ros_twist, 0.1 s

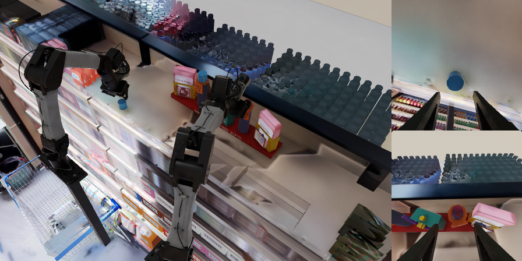R 565 -121 218, 87 -1 -50, -2 -100 0, 64. L 377 388 78, 26 7 -96, 34 -94 3, 59. Camera -190 -532 1023, 50 42 -75, 64 -77 0

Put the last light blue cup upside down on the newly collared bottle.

right_twist: {linear: {x: 0.000, y: 0.000, z: 0.000}, angular: {x: 0.00, y: 0.00, z: 0.00}}
right_gripper: {position: 0.064}
left_twist: {linear: {x: -0.002, y: 0.000, z: -0.008}, angular: {x: 0.00, y: 0.00, z: 0.00}}
left_gripper: {position: 0.058}
